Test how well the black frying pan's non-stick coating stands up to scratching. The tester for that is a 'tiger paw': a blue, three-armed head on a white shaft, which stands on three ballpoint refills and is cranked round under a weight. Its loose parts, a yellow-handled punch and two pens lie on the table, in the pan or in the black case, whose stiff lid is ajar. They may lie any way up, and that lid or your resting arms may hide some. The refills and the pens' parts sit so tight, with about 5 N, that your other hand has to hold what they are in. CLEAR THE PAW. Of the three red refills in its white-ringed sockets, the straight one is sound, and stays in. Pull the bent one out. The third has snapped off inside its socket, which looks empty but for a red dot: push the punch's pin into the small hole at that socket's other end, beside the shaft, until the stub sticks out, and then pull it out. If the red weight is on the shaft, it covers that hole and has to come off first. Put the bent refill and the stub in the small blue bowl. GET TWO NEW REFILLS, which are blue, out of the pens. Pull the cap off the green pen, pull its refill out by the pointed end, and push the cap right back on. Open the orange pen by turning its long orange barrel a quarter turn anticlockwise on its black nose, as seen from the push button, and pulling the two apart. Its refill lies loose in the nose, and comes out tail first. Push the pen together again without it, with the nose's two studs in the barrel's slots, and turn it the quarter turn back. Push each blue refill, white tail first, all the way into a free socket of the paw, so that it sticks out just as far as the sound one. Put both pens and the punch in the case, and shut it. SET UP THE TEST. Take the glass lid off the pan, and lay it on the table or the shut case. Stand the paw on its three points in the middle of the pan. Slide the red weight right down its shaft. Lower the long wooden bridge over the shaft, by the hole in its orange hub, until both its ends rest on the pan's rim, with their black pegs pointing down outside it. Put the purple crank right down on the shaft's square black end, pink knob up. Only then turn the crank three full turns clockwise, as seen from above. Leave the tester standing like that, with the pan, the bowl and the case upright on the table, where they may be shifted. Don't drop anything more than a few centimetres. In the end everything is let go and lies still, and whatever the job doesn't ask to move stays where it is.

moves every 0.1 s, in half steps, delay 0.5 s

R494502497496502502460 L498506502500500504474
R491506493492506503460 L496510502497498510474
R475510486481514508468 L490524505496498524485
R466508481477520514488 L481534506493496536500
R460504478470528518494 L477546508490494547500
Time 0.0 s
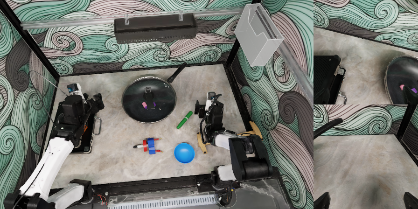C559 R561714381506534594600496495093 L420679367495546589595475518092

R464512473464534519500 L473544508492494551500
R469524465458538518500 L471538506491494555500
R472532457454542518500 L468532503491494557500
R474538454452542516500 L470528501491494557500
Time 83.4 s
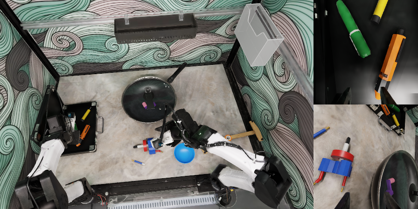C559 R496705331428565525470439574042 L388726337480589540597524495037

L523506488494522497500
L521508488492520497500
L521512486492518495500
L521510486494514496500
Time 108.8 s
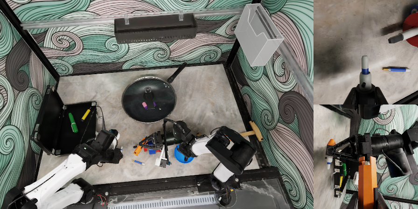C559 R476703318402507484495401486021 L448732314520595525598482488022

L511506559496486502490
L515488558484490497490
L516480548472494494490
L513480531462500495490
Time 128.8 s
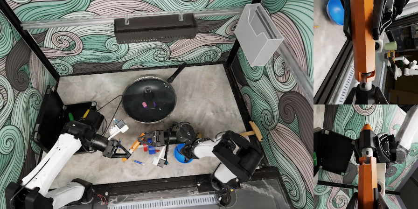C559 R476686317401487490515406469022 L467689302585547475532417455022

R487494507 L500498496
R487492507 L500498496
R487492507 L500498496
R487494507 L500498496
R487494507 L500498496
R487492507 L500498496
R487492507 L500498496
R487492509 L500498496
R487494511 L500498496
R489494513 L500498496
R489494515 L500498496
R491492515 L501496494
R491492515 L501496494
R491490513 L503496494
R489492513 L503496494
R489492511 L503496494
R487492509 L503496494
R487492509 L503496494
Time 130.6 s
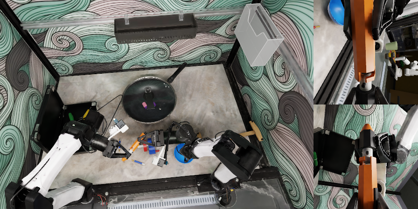C559 R476686317401487490515406470021 L467689303584548475533417455022

R485492509 L503496494
R485492509 L503496494
R487492509 L503496494
R487492509 L503494492
R487490509 L503494492
R487490509 L503494494
R487492509 L503494492
R487492509 L503494492
R487490509 L503494492
R487492507 L503496494
R489492507 L503496494
R492494505 L502496496500502498490
R494496503500500500490 L502498498
R497496508502502502490 L502498500500500500490
R501496512504506504490
R503494514503508506490
R504492518505508506490
R505494516503508506490
R503494514504508504490
R501494512502506504490 L501500494
R501494512502506504490 L501500494
R501494512502506504490 L501500494
R501494512502506502490 L501500494
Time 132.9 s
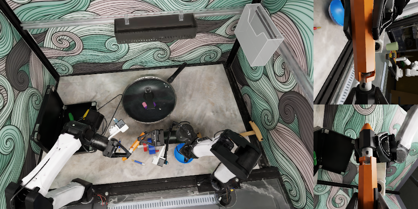C559 R476686318401486490516406469022 L467689303585548476533418454022

R501494512502506502490 L499500494
R501494512502506502490 L499500494
R499494512502506502490 L499500494
R497496512500504502490 L499500494
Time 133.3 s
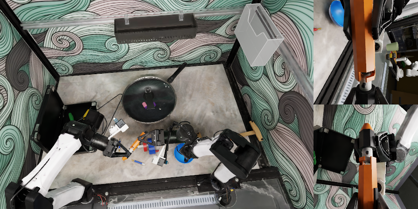C559 R476686318401486491516407468022 L467689304585548476533418453022

R495496512 L499500494
R493496511498500500490 L499500494
R493496509 L499500494
R493496509 L499500494
R491496509 L499500492
R491496507 L499500492
R489496507 L499500494
R488496505 L499500494
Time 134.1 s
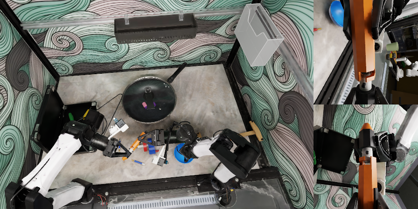C559 R476686318401486491516406469022 L467689304585548476533418453022

R488496505 L499500492
R486496503 L501500494
R488496503 L499500494
R488496503 L499500494
R488496505 L499500494
R488496503 L499500494
R488496503 L499500494
R488496503 L501500492
R488496503 L499500494
R488496503 L499500494
R487496507 L501500494
R487496509 L499500494
R489494511 L499500494
R489494513 L501500494
R491492513 L501498492
R489492515 L501498492
R489492513 L501498492
R489492513 L501498492
R487494511 L501498492
R487494509 L501498492
R485494509 L501498492
R485494507 L501498492
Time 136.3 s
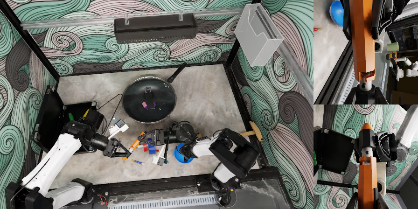C559 R476686318401486490516406469022 L467689304585548476533418454022

R485494507 L501498492
R485492509 L501498492
R485492509 L501498492
R485492507 L501498492
R485492507 L501498492
R485494509 L501498492
R485492509 L501498492
R485494507 L501498492
R487492509500500500490 L501498492
R487492511 L501498492
R489492513 L501498492
R489490515 L501498492
R491490515500500498490 L501498492
R491490515 L501498492
R491490513 L501498492
R491490513 L503496492
R489490511 L503496492
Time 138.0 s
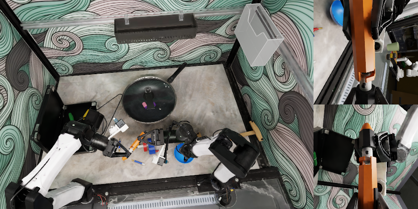C559 R476686318402487489516406470022 L467690304584548476534418454022

R489490509 L503496492
R487490509 L503496492
R487490507 L503496492
R487490507 L503496492
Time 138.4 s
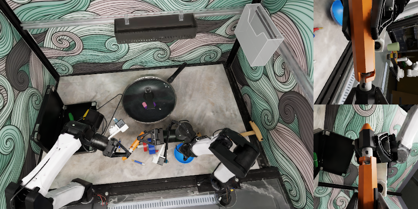C559 R475687319401487488515406471022 L467690304584549477534418454022

R487490507 L503496492
R487490507 L503496492
R487490507 L503496492
R487490507 L503496492
R487490507 L503496492
R487490507 L503496492
R487490507 L503496492
R489490507 L503496492
R491490507504504502490 L503496494
R495488510506506503490 L503498494498502498490
R499488510508508505490 L502498496500502500490
R501488510510510505490 L500498496
R503488510510510505490 L500498496500502498490
R503488510508510505490 L501498494
R501488510508510505490 L499496492
R501488510506510504490 L499496494
R501490510506508504490 L499498492
R501490510506508504490 L499498492
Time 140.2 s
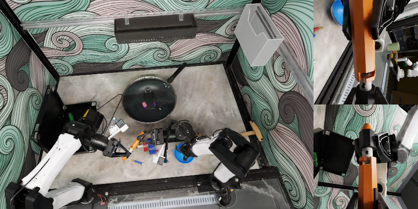C559 R475686319401487488516406469022 L467690304584549477534418454022

R501490510506508504490 L499498494
R501490510506508504490 L499498494
R501490510506508504490 L499498494
R501490510506508504490 L499498494
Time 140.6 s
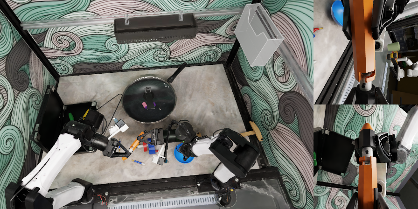C559 R475686319402487488516407468022 L467690304584549477534419453022

R501490510504508504490 L499498494
R501490510504508504490 L501498494500502498490
R501490510504508504490 L501498494
R501490510504508504490 L503498494502504500490
R501490510504508504490 L503500494
R501492510504508504490 L504500496
R501490510504508504490 L504500496502504502490
R501490510504508504490 L504500496
R501490510504508504490 L506498499
R501490510504508504490 L506498501
R501490510506508504490 L508498503
R501488510506508504490 L508496503
R501488510506508504490 L510496505
R501488510506508504490 L510496505
R499488510506508504490 L510494505
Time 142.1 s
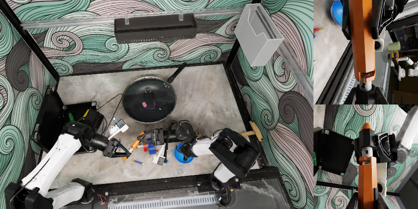C559 R476686319402487488516407468022 L467690304584549477534419452022

R499488510506508504490 L508494503
R499486510506508504490 L508494503
R499486510506508504490 L508494503
R499488510506508504490 L508494503
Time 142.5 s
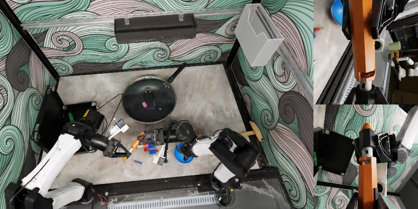C559 R476687319401487489516406468022 L467690304584550477535419452022

R499488510506508504490 L508494503
R499488510506508504490 L508494503
R499488510506508504490 L508494503
R499488510506508504490 L508494501
R499486510506508504490 L506496499
R499486510506508504490 L506496495502504500490
R499488510506508504490 L506496495
R499488510504508504490 L506496495
R499486510504508504490 L506496497
R499486510504508504490 L506496497
R499486510506508504490 L508496499
R499486510506508504490 L510494501
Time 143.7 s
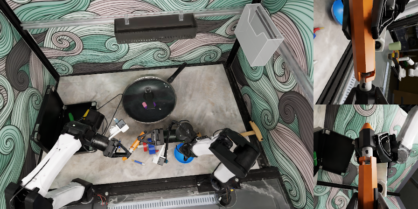C559 R476687319401487489516407468022 L467690304583550477535420452022

R499486510504508504490 L510494501
R499486510504508504490 L512494503
R499486510504508504490 L512494503
R499486512506508504490 L510494503
R499484512506508504490 L510492503
R499484512506508504490 L510492503
R499484510506508504490 L510492503
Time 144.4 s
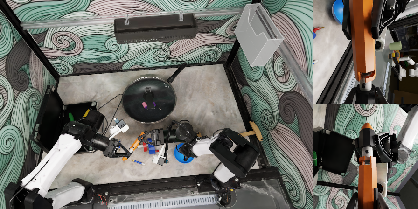C559 R476687319401488489516406468022 L467690303583551477536420452022

R499484510506508504490 L510492503
R499484510506508504490 L510492503
R499484510506508504490 L510492503
R499486510504508504490 L510494503
R497486510504508504490 L510494503
R497486510504506504490 L506496503502502500490
R497488508504504504490 L504496500
R497488508504504504490 L502496498500500498490
R497488506504504504490 L499498494496500496490
R497488506 L497496492497500494490
R496488506 L497496490495500494490
R496490500 L499494494497500494490
R494496471504486498490 L501492506504498494490
R495502461504480498490 L501492512508498495490
R497504466504482496490 L501492514508498495490
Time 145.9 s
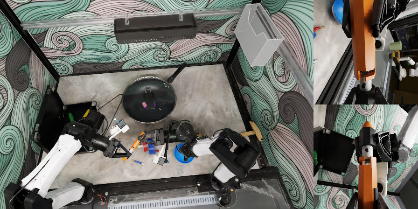C559 R476686322401487495515407468022 L467691302583550475535418454022

R497504466504482496490 L501494516508498497490
R499504470504484498490 L500494518508498497490
R500502478502488498490 L503496516508498497490
R499500486502492498490 L503496514508498497490
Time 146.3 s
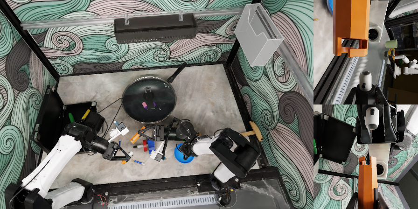C559 R476685325401485500514407467022 L467691300583548473534416457022

R501500494 L503496514506498499490
L501496510
L499496508
L499496506
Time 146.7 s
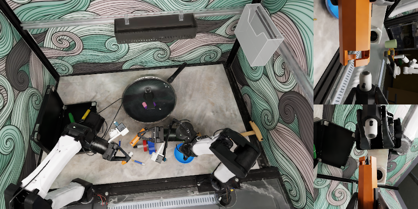C559 R476685321401486494515407467021 L467690300584548473533416457022

L500496504
hold
hold
hold
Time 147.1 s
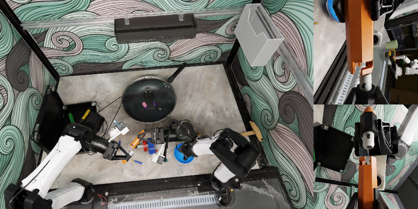C559 R476685320401486491516407466021 L467690301584547474533417455022

hold
hold
L500502502
L499502506
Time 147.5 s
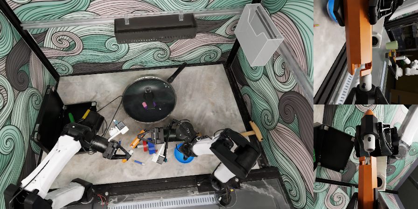C559 R476685320401486491516407466021 L467690302584547475533417454022

L499502510500502500490
L499500512
L497500508
L498500504
L500500502
hold
L502500502
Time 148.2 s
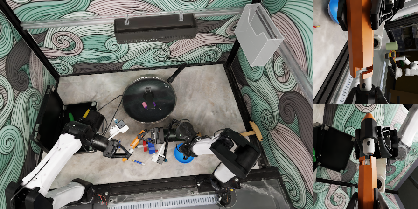C559 R476685320401487491516407466021 L467690304584547475533417455022

L502498502
L504498504
L505498506
L507498509
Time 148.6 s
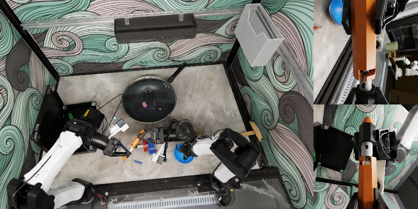C559 R476685320401486492516407466021 L467690304584547474533417455022

L507498509
L507498509
R498502496 L505498506
R498500496 L505498506
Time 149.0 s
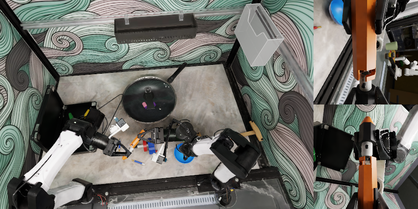C559 R476685321401486492516407466021 L467690304584547474533417456022

R498500496 L505498506506502499490
R498500496 L505498506506502499490
R498502496 L505498506506502499490
R498502496 L503498506506502499490
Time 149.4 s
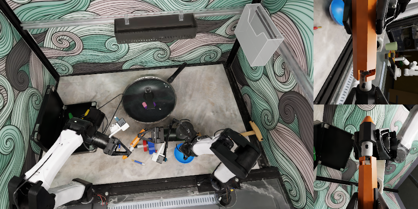C559 R476685321401486493515407466021 L467690305584547474534417456022

R498502496 L503498506
R498502496 L503498506
R498500496 L504498504
R498500496 L504498504
R498500496 L502498502504500498490
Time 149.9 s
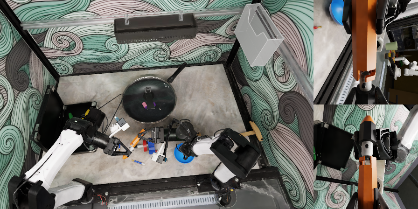C559 R476685321401486493515407466022 L467690305584548474534417456022

R498500496 L500496500
R498502496 L500496500502498500490
L500496498
L500496500
L500494500
L502494502
L504494504
L503494506
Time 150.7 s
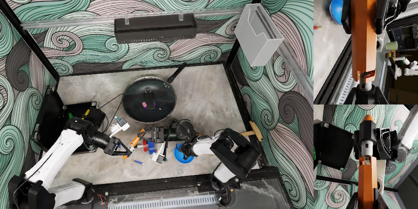C559 R476685321401486493515407466021 L467690305584548473534417457022

L505494508
L503494508
R500502496 L503494508
R500500496 L503494508
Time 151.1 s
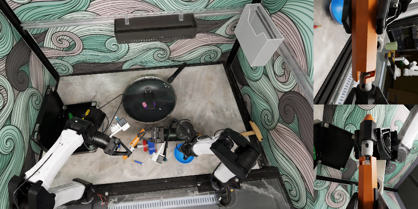C559 R476685321401486493515407466022 L468690305583548473535417457022

R500502496 L503494508
R500502496 L503494506
R500500496 L503494508
R500502496 L503494508
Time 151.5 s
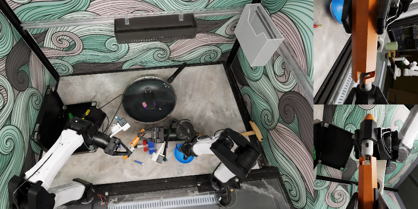C559 R476685322401486493515407466022 L468690304583549473535417457022

R500502496 L503494506
R498502496 L503494506504500496490
R498502496 L503494506
R498502496 L504496504504500498490
R498502496 L502498502
R499502494 L498498500502502498490
R499502494 L494498497504504496490
R499502494 L492498495504504496490
R498502496 L493498493504504496490
L493498493
L494498496
L494498496
L494498496
L494498496
L496498496
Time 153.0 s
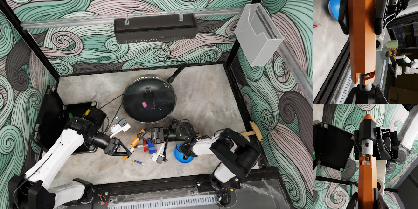C559 R476685321401486493516407466022 L467690304582549472534418454022

L496498496
L498498496
L498498496
L501498494
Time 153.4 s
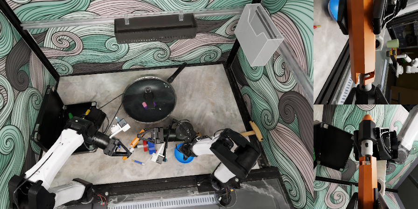C559 R475685321401486493516407466021 L467690304583549472533418453022

L500498496
L500500496
L500500496
hold
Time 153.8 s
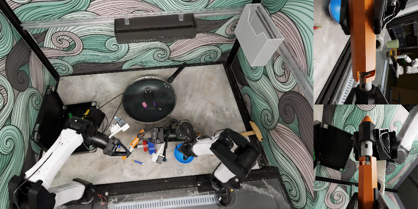C559 R475685321401486492516407466022 L467690304583549473533418453022

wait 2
L500500498
L502500500
L502498502
L502498504500502500490
L504498504
L504498504
L505498506
L505498510
L507498513
L507496513
L507496513
L507496513
L507496513
L507496513
L505498512
